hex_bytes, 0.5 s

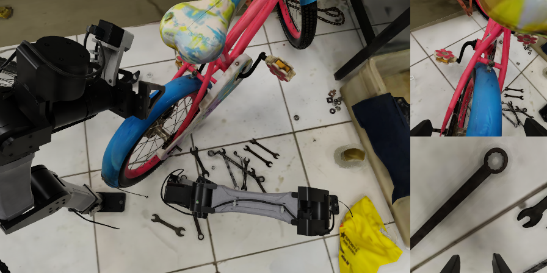R -4 817 -27, -2 100 2, 44 -1 90, 33. L -122 436 206, 53 65 54, 83 -28 -48, 90. Camera 881, 1 98 21, 100 -1 0

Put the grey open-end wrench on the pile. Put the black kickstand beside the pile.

8C85F980A7EF8647D9A298285719298867608A9012
